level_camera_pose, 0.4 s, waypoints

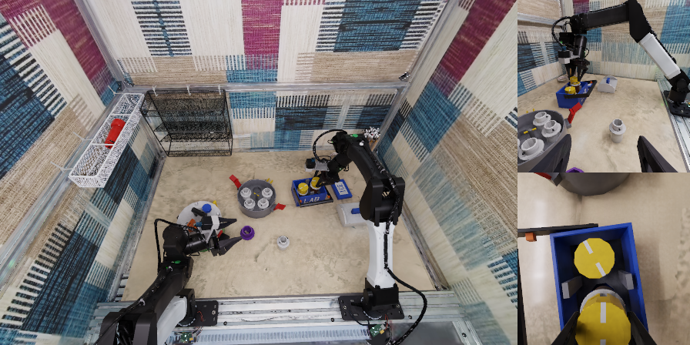R 242 777 580, -49 87 -2, -3 1 100, 42. L -86 688 317, 94 0 33, 33 0 -94, 63. Camera 882, -1 78 63, 100 1 0
R560694395451587498497501600042 L479672329594500533533500406063

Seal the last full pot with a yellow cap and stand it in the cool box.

R560700395451587493497506600027 L479672329594500533533500406064
